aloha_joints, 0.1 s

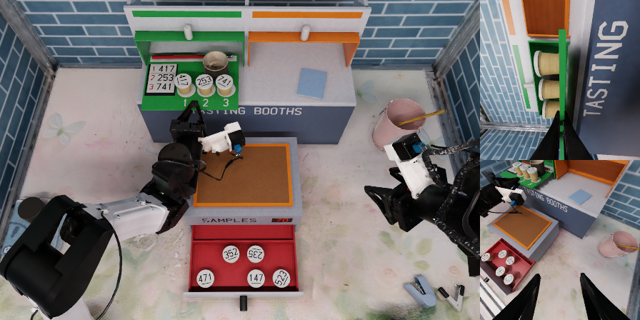R joints -7 56 62 -54 -30 -30, 266 -250 261, 63 44 -64, 57 -82 0, 58. L joints -32 108 49 60 -28 90, 466 103 203, 100 -7 2, 2 -1 -100, 5. Camera 2 -4 867, 45 1 -89, 1 -100 -1
[-0.563, 1.878, 0.860, 1.040, -0.495, 1.571, 0.05, -0.121, 0.984, 1.080, -0.935, -0.532, -0.522, 0.61]

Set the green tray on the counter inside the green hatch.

[-0.547, 1.919, 0.878, 1.033, -0.470, 1.573, 0.00, -0.121, 0.984, 1.080, -0.935, -0.532, -0.522, 0.62]
